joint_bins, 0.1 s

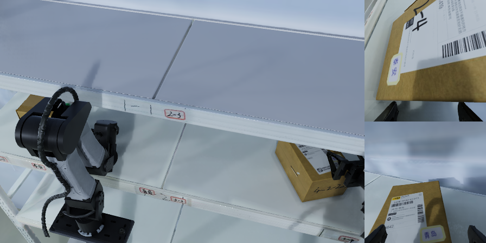R joints -27 72 13 42 -54 -5, 312 -314 149, 86 47 -18, 45 -88 -15, 93. L joints 5 83 5 42 -50 -89, 229 461 59, 44 81 -38, 60 4 80, 70. Camera -338 -34 828, 68 19 -71, 26 -97 0

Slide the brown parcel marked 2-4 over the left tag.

128 128 128 128 128 128 255 137 135 129 140 136 136 192
